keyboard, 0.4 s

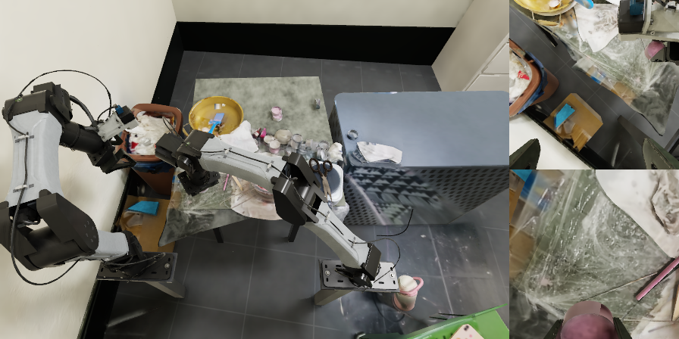R -159 750 396, -9 98 16, 85 -1 52, 37. L -341 607 421, 40 87 28, 59 -1 -80, 84. Camera 821, 0 86 52, 100 0 0

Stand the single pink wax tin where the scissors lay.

R> a7 f40 s14 k1 q1 l1 x10
